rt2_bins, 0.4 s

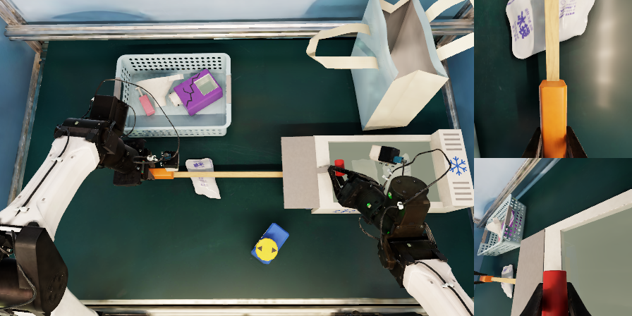R 342 -220 106, 74 44 -50, 0 -75 -66, 20. L 358 218 58, -3 -30 -95, -100 2 3, 22. Camera 150 -1 853, 29 1 -96, 0 -100 -1

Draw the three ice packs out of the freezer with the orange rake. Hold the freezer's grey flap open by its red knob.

0 128 128 128 128 128 128 255 121 100 126 127 130 127 255
